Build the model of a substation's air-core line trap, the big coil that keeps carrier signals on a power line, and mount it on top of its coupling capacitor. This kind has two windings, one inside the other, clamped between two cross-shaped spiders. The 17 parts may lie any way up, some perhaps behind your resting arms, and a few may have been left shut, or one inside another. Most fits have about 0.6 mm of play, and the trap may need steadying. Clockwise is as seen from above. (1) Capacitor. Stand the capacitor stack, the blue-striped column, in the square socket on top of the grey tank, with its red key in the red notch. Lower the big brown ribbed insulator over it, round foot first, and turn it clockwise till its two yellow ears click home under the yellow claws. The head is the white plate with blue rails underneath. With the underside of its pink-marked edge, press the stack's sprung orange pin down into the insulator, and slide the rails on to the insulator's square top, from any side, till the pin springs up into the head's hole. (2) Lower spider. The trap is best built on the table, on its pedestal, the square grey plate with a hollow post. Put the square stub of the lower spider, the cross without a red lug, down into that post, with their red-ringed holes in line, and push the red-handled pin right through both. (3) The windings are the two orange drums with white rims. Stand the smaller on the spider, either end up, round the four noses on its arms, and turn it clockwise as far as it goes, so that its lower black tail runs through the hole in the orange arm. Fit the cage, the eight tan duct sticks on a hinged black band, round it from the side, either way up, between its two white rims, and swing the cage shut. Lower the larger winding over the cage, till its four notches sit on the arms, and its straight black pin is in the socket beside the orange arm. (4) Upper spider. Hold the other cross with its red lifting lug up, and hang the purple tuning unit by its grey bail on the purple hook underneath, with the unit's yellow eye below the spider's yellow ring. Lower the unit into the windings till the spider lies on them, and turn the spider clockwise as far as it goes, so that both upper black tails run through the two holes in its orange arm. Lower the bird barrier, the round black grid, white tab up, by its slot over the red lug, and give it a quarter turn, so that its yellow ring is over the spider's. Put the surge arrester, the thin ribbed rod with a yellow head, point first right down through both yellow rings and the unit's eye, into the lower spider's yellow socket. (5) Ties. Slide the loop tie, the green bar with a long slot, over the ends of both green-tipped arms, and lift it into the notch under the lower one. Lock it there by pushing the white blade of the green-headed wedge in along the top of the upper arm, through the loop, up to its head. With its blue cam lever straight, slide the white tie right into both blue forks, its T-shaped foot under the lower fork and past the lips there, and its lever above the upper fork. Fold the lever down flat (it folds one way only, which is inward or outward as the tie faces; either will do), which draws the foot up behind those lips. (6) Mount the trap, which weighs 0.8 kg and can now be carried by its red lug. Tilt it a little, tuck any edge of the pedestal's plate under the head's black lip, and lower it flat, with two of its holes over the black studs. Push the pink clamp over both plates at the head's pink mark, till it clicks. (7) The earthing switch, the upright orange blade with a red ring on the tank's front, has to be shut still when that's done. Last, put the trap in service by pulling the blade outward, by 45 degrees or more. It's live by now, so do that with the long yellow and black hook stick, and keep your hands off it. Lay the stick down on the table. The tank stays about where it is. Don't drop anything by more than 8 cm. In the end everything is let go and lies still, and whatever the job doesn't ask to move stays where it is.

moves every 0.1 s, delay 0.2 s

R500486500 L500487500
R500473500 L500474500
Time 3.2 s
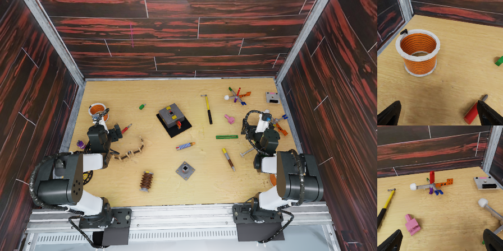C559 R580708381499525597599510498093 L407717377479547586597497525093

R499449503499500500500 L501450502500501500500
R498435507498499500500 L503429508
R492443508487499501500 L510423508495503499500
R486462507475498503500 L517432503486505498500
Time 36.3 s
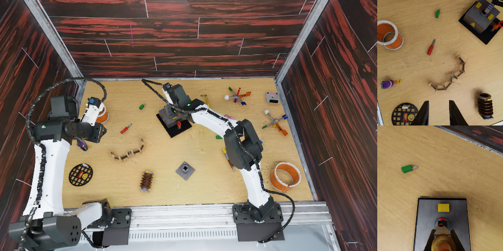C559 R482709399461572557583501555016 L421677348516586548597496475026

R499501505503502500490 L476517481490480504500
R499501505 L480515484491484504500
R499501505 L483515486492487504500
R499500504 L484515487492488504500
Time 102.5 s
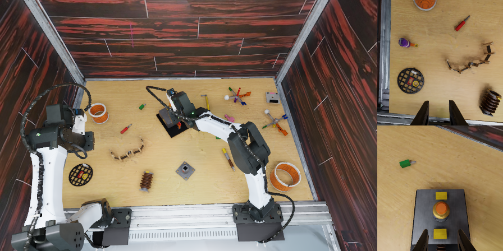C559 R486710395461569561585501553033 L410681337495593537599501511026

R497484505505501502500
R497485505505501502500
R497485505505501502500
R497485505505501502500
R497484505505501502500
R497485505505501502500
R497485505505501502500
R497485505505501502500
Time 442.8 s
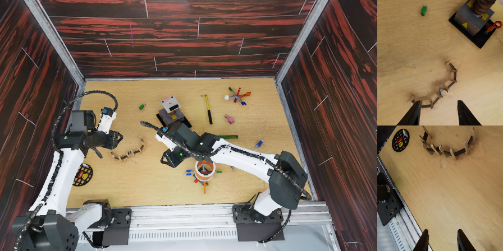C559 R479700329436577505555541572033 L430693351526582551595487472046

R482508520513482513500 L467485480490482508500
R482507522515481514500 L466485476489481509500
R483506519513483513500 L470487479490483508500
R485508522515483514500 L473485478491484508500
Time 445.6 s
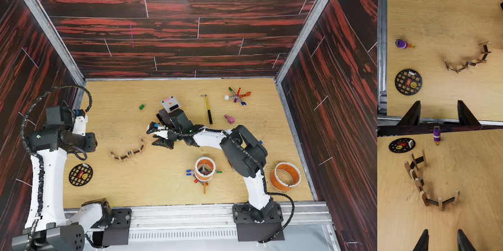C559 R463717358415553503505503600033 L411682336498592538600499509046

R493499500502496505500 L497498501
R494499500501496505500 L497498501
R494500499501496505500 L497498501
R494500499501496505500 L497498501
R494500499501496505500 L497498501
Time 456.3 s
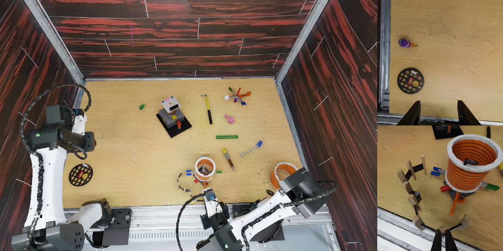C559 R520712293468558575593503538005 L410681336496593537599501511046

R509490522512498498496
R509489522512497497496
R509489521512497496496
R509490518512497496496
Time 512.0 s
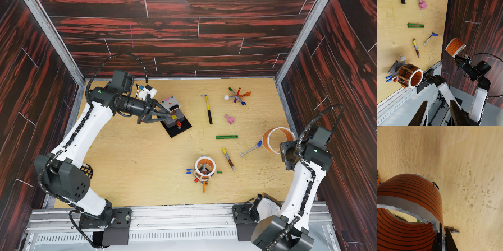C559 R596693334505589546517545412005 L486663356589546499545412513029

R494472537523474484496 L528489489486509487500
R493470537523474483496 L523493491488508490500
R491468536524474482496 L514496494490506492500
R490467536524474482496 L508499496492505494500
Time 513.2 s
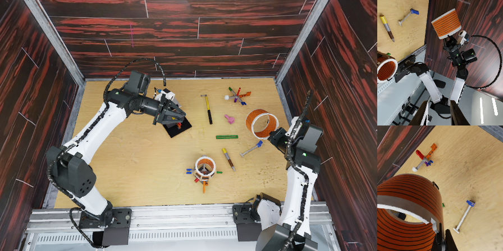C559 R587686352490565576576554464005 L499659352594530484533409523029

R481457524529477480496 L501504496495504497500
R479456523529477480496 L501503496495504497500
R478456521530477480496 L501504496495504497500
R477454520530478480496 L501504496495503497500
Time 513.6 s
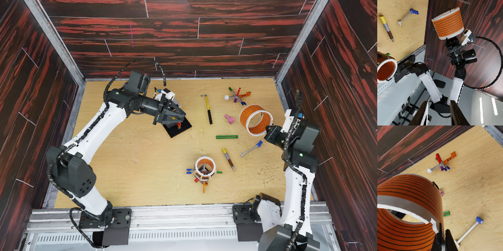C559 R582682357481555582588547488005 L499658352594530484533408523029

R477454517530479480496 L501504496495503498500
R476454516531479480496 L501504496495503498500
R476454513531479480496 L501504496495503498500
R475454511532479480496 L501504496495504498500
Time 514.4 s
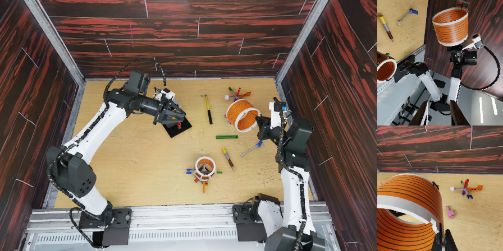C559 R570673363462533587593517534005 L499658353594530484533408523029

R473457502532482481496 L501504496495503498500
R472458500533482482496 L501504496495503498500
R472459498533483483496 L501505497496503499500
R473459497533483483496 L500505498496502499500
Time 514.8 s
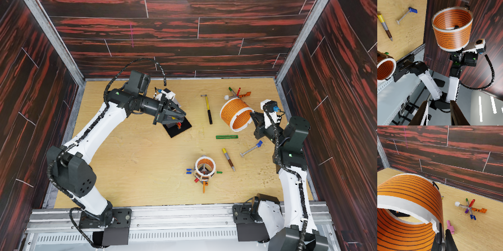C559 R563667364452522585586496550005 L499658352594529483532408523029

R473458495534484483496 L500504498497501500500
R473459493534484483496 L499503498
R472461490534485484496 L499503498
R473462489534485485496 L499503498
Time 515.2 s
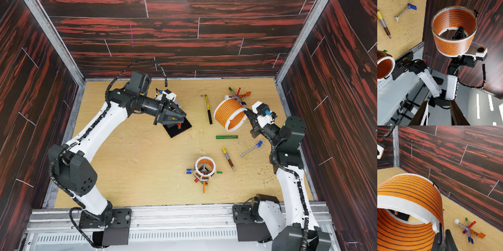C559 R555663364441512580576474560005 L500659352594528481532408525029

R474463487534486485496 L499503498
R474463486535487486496 L499503498
R474463484535487486496 L499503498
R475465482535487487496 L499503498
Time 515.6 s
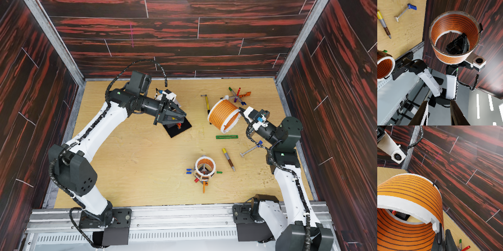C559 R548658362431503572562452562005 L500659352594527481532408525029

R476465481536488487496 L499503498
R477467480536488488496 L499503498
R478468479534489490496 L499503498
R481470480532491491496 L499503499
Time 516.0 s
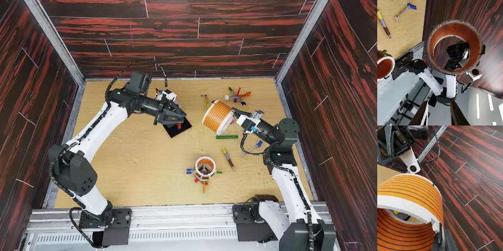C559 R541654358422495562548432555005 L500659352594527481532408525029

R485472482528493493496 L499503499
R488474484525495494496
R491477486522496496496
R491478487520496497496
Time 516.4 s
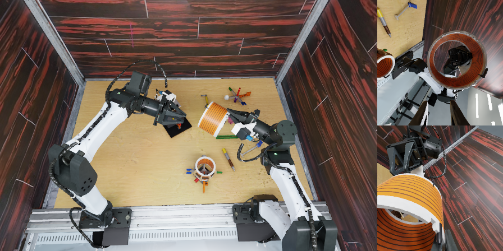C559 R535650354415489552537418543005 L500659352594527480532409526029

R493479489518497497496
R494479489516497498496
R494478489515498498496
R495478490514498499496
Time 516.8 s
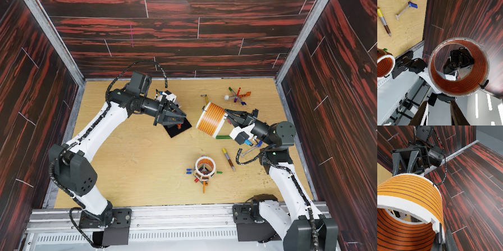C559 R533648352413486547533413536005 L500659351594527480532409526029

R496478492513499499496
R498478493512500500496
R499478493511500500496
R499479494511500501496
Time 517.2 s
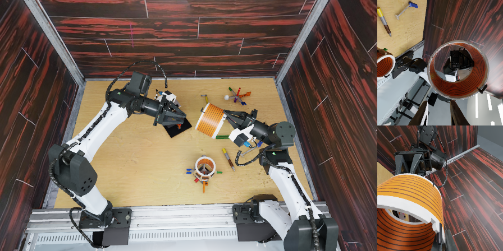C559 R532648351412486545531411533005 L500659351594527480532409526029

R499479494510500501496
R499479494510500501496
R499479494510500501496
R499479494510500501496
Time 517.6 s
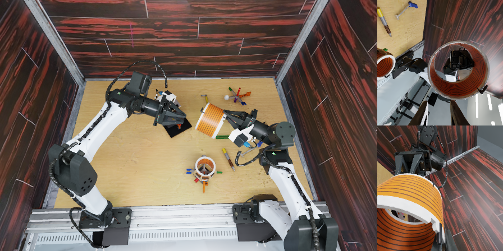C559 R532647351412486545531410532005 L500659351594527480532409526029

R499479494510500501496
R499479494510500501496
R499479494510500501496
R500481495509500501496
R500484496507500501496
R500489497504500501496
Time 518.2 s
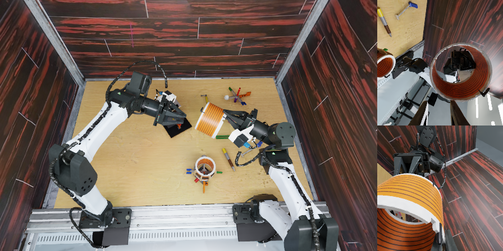C559 R532646350412484544531409529005 L500659351594527480532409526029

R500494498
R500495499
R500495499
R500495499
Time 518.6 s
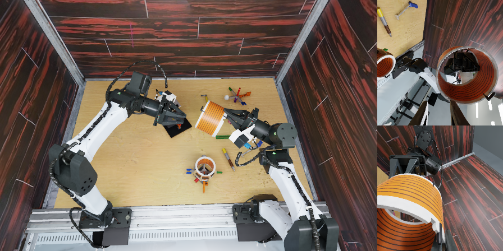C559 R532643350412482543531408525005 L500659351594527480532409526029

R501495499
R501495499
R500495499
R500496499
R501496499
R501496499
R501496499
R500496499 L503501500
R501496499 L505503500
R501496499 L506503500
R500496499 L508502500501499499500
R500496499 L509501501
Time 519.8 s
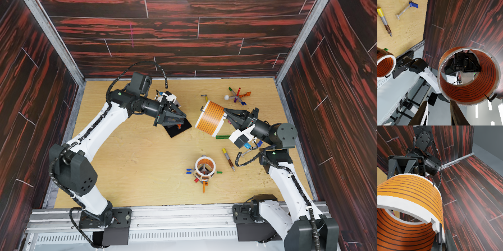C559 R532643350412482543531408525005 L500660351594527480532409526029

R501496499 L508500501
R501496499 L509496501503498499500
R500497499 L509496501504498499500
R500497499 L508496501504497499500
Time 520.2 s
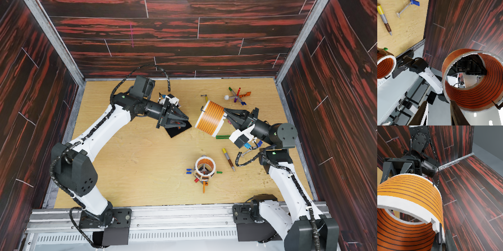C559 R532643350412482543531408525005 L502663351594527479532409528029

R501497499 L508495502504497500500
R501497499 L509493502504497500500
R500497499 L508491502505497500500
R501497499 L508492502505497500500
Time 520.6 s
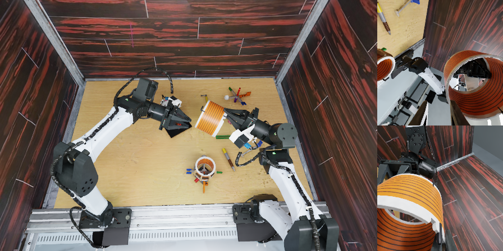C559 R532643350412482543531408525005 L504665350594526478532410529029

R500497499 L508494503505496500500
R500497499 L507494503504496500500
R501497499 L507495503504496500500
R501497499 L508493503505496500500
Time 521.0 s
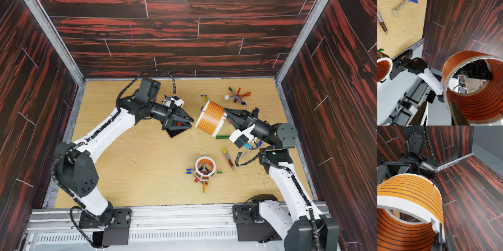C559 R532643350412482543531408525005 L507665349594526477532409528029

R500497499 L507493503505496500500
R500497499 L507493503505496500500
R501497499 L508493503504496500500
R501497499 L507493503504496500500
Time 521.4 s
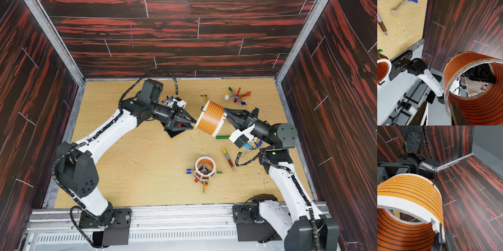C559 R532643350412482543531408525005 L509665349594526478532409528029

R500497499 L507494503504497500500
R500497499 L505494504504496500500
R501497499 L504494505504496500500
R501497499 L503494505504496500500
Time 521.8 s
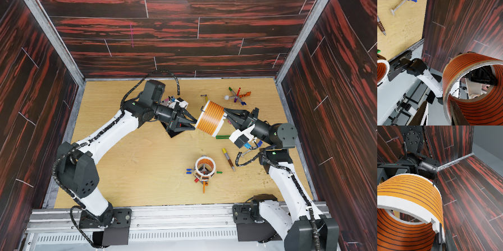C559 R532643350412482543531408525005 L511665348594526477532409528029

R500497499 L502494505504497500500
R500497499 L502494505504497500500
R501497499 L502494505504497500500
R501497499 L502494505504497500500
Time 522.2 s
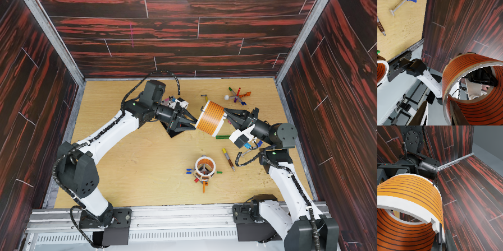C559 R532643350412482543531408525005 L511665348594526478532409528029

R500497499 L502494505504497500500
R500497499 L502494505504497500500
R501497499 L502494504504497500500
R501497499 L501493503503498499500
R500497499 L501493502503498499500
R500497499 L500493501
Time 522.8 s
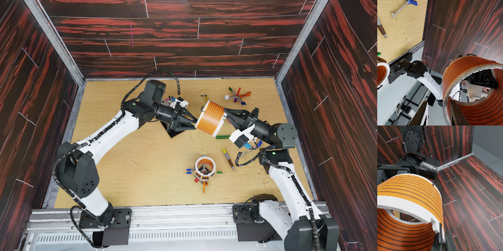C559 R532643350412482543531408525005 L511666349594527480532409527029

R501497499 L500493500
R501497499 L499494499
R501497499 L499494499
R500497499 L499494499
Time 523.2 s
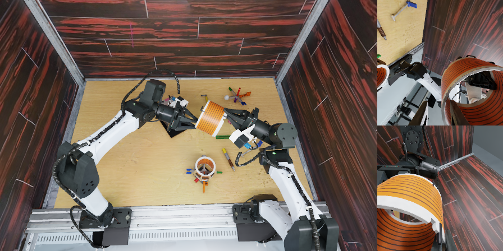C559 R532643350412482543531408525005 L511665350594527481532409527029

R500497499 L499494499
R500497499 L499494499
R500497499 L499494499
R501497499 L499494499
R501497499 L499494498
L499495498
L499496498
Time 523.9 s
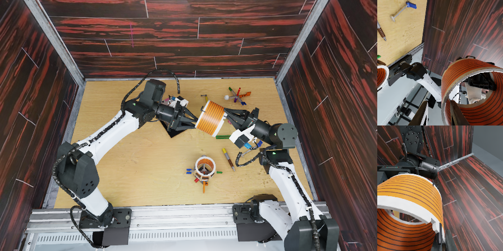C559 R532643349412481543531408525005 L512665350594527481531409526029

hold
hold
hold
L500500499500500500470
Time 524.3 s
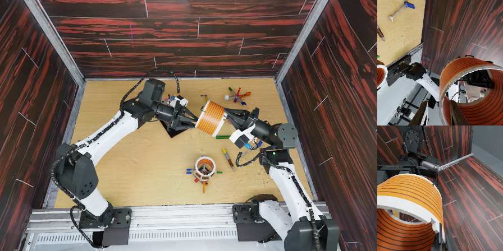C559 R532642349412481543532408525005 L511664350595527482531408526029

L500500499500500500470
L500500499500500500489
hold
L500502500
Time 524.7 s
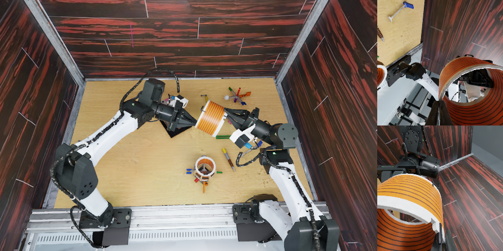C559 R532642349412481543532409526005 L511663349595526482530408525004

L500502500
L500502500
L500502500
L500502500
L500502500
L500502500
L500502500
hold
L500502500
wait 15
R500506503496500500496
R501511506491500501496
R501511506491500501514
R500510505491500501512
R500509505492500501509
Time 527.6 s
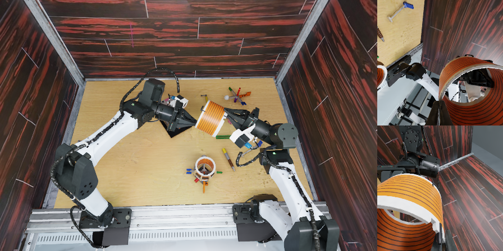C559 R532642349412481543532409526006 L511664349595526482530408525004

R500509504491500502500 L500496501503502498497
R500508504491500502500 L500495501504502497497
R500508504491500502500 L500495501504502497497
R505508502491500502500 L500495501504502497497
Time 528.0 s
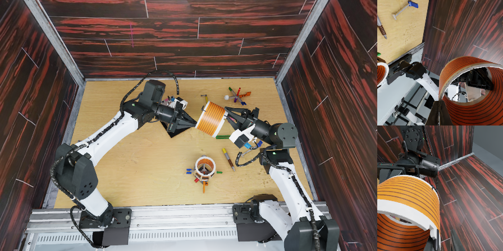C559 R532643350412482543531408525016 L511665349594528482532410529004

R509509500491500502500 L500495501504502497497
R514509495492498502500 L501495501504502497497
R516510491492497503500 L501495501504502497497
R512509492492496503500 L501495501504502498497
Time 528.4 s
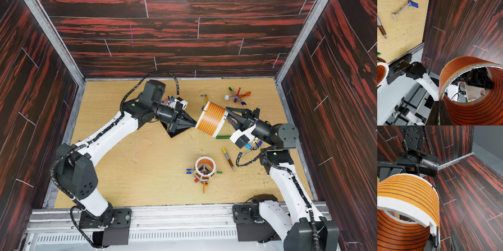C559 R533643349412482544531408524016 L511665349594528482532410529004

R509508491492495503500 L501496501504502498497
R507508491491495502500 L501495501504502498497
R507510492490495502500 L501494502504502497497
R506511493489495502500 L501494502504501497497
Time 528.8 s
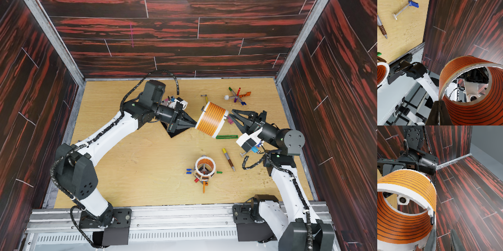C559 R538643347412481544531407521016 L511665349594528482533410529004

R506512495488495502500 L501494502504501497497
R506512496488495503500 L502494502504502497497
R506512497488496503500 L502494502504501497497
R504512498488496503500 L502494502504501497497
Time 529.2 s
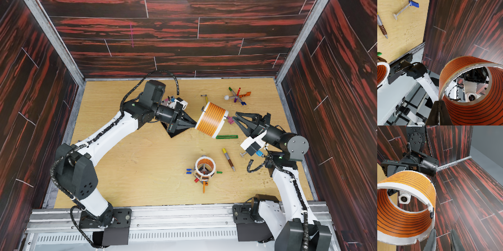C559 R540643344411481542529406519016 L511665349594528482533410529004

R502511501487497503500 L501494502504501497497
R501511503486497503500 L501494503504501497497
R501512505486497504500 L501494502504501497497
R501512506485498504500 L502494502504501497497
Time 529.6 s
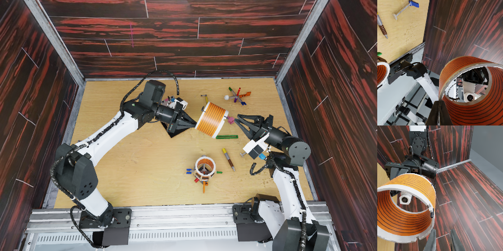C559 R541643342410481540528406517016 L511665349594528482533410529004

R502512505486498504500 L502494502504501497497
R502512506485498504500 L501494502504501497497
R502513507485498504500 L501494503504501497497
R502512507485498504500 L501494502504501497497
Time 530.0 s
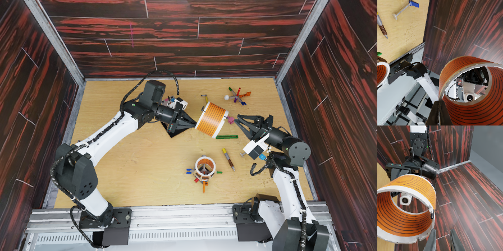C559 R541642342410481540528405517016 L511665349594528482533410529004

R502512507485499504500 L501494502504501497497
R502512507485499504500 L502494502504501497497
R502512507485499504500 L501494502504501497497
R502513508485499504500 L501494502504501497497
R502513508486499504500 L501494502504501497497
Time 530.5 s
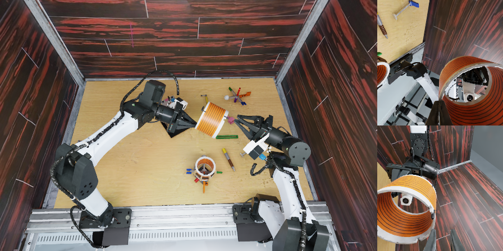C559 R541643342410481539528406518016 L511665349594528482533410529004

R502511507487499504500 L502494502504501497497
R502510506488499504500 L502494502504501497497
R502510505488499503500 L501494502503501497497
R502510505489499503500 L501494502503501497497
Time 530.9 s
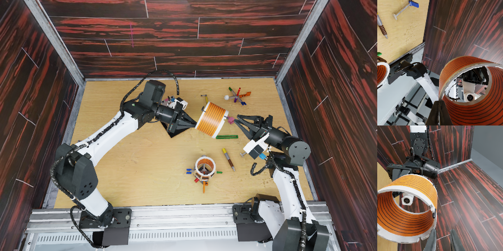C559 R541643342410482540528406520016 L511665349594528482533410529004

R502510505489499503500 L501495502503501497497
R501510505489499503500 L502494501503501497497
R502510505489499503500 L501495501503501498497
R502510505489499503500 L501495501503501498497
R502510505489499503500 L501495501503501498497
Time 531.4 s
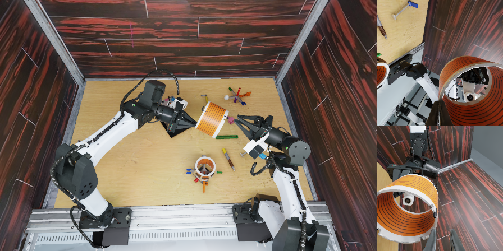C559 R541643342410482540528406521016 L511665349594528482532410528004

R501510505489499503500 L501495501503501498497
R501510505490499503500 L501495501503501498497
R501509505491499503500 L501495501503501498497
R501507504492499502500 L501495501503501498497
R501506504492499502500 L501495501502501498497
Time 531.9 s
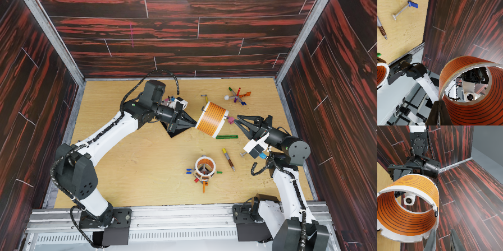C559 R541644342410482540529407523016 L511665349594528482532410528004

R501506504493499502500 L501495501
R501506504493499502500 L501495501
R508494503493501501500 L501496501
R516482502494502501500 L501496500
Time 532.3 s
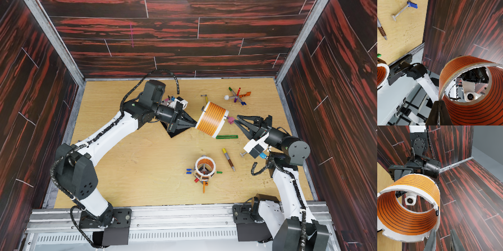C559 R541644342410482540529407524016 L511665349594528482532409527004

R525476508489505502500 L501496500
R528476512484507503500 L501496500
R528485516478508507500 L501496500
R527494519474509510500 L501496500
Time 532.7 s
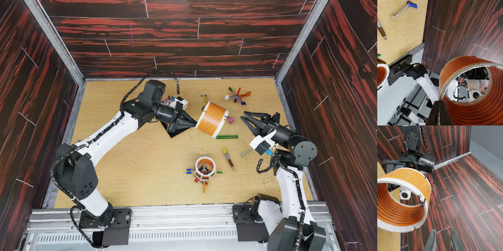C559 R547639344413483546530408524016 L511665349594528482532409527004

R525502520471509513500 L501496500
R523504519471510514500 L501496500
R521508518472511515500 L505493500505501500497
R521511518473512515500 L508490499509501502497
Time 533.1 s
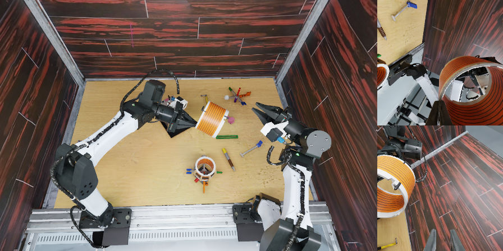C559 R555635349419488557538415536016 L511665349594528482532409527004

R522515519473514516500 L512493499515501506497
R521517519474515515500 L515502497518500511497
R520519517474515515500 L514513496520499515497
R519521515474515514500 L512521497520499517497
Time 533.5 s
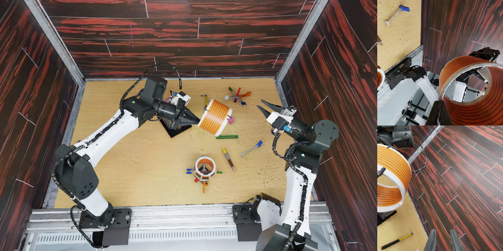C559 R560637353426494567551430550016 L514659349594529483532406515004

R517523513474514514500 L508524498521500518497
R514525512475513513500 L506524499522500519497
R513527510475513512500 L503523499522502519497
R511527509475513512500 L501521498523503520497
